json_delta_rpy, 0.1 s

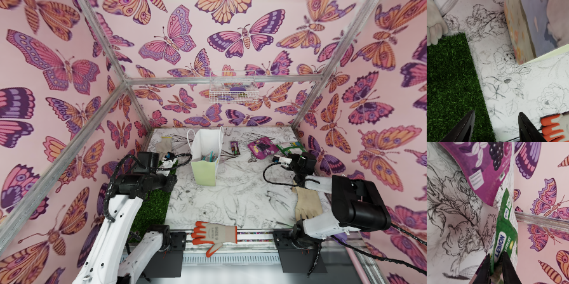R 407 -387 94, 88 -16 -45, 44 -8 89, 12. L 215 267 209, 45 -17 -88, -35 -94 0, 49. Camera -52 71 797, 63 0 -77, -1 -100 -1

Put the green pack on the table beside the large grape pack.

{"right": {"position": {"x": 5.8, "y": -6.3, "z": -11.2}, "rotation": {"roll": -0.2, "pitch": 0.0, "yaw": 1.7}, "grip": 0.09}}
